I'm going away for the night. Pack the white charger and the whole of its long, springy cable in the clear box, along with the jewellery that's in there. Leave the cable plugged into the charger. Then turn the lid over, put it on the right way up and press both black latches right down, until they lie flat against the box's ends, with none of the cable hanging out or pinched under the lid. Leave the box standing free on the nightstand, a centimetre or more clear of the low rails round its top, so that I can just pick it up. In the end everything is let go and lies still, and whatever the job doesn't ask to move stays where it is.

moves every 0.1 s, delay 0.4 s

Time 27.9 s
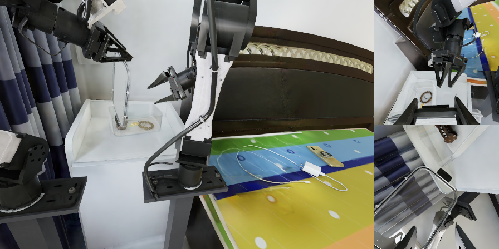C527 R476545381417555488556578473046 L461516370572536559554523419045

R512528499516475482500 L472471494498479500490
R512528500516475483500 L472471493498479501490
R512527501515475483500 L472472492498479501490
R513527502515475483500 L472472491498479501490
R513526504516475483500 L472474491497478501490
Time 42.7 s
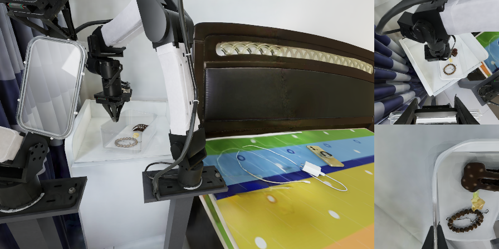C527 R444575389507600495597492479003 L433510355518573566597496477045

R500499513502513501498 L498483501508500502490
R501501511502510501498 L498483501507500501490
R501504510502508501498 L498483501507500501490
R503507509501507500498 L497482501508500502490
R505507506500505499498 L498482501508500502490
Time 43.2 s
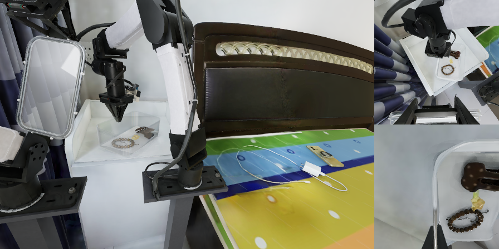C527 R445577392507600494591492458003 L433510355518573565597497477045

R506506504500504498498 L498483501508500502490
R506506503500504498498 L497483501507499502490
R506506503499503498498 L497483501507500501490
R506506503499503498498 L497482501508500501490
R506506503499503498498 L498482501508500501490
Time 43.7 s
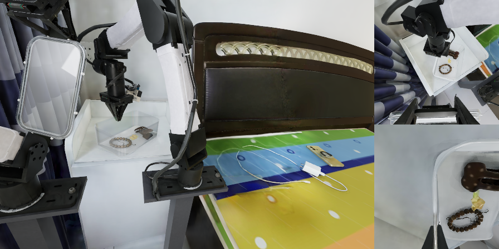C527 R444577394504600496588495454003 L433510355518573565597497477045

R506506503499503498498 L500483500507501502490
R506506503499503498498 L500483500507501502490
R506506503499503498498 L498482501508500502490
R506506503499503498498 L497482501508499501490
R506506503499502498498 L497483501508500501490
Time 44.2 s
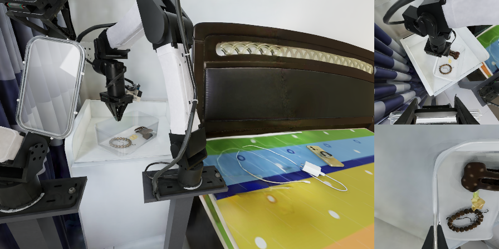C527 R444577394504600496588495453003 L433510355518573566597497477045

R506505502 L497483501508500501490
R505504501 L498483501507500501490
R505504501 L500483500507501502490
R505504501 L500482500508501502490
R505504501 L498483501508500502490
